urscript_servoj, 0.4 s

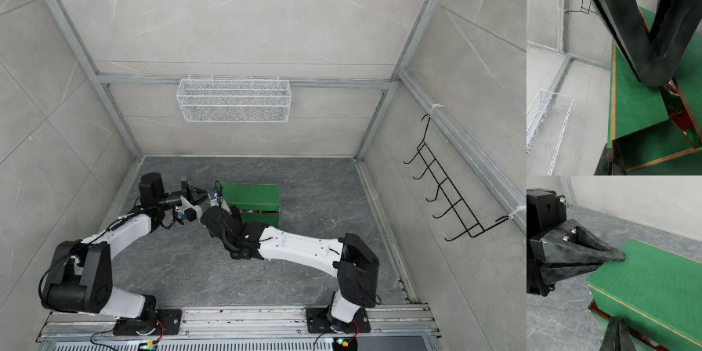R joints 66 96 75 -14 35 22, 282 87 221, 80 37 -47, 42 -91 1, 0. L joints -5 85 46 20 65 89, 348 123 223, 32 -94 -13, -34 1 -94, 2. Camera -124 -42 876, 65 -2 -76, -1 -100 2
servoj([1.1491, 1.6815, 1.3143, -0.2459, 0.6186, 0.3785]) # right
rq_move(255) # right
servoj([-0.0803, 1.4814, 0.7993, 0.3569, 1.1425, 1.5457]) # left
rq_move(248) # left

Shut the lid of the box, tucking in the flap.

servoj([1.1064, 1.7060, 1.2913, -0.2503, 0.6614, 0.3738]) # right
servoj([-0.0849, 1.4801, 0.8152, 0.3264, 1.2649, 1.5625]) # left
rq_move(255) # left
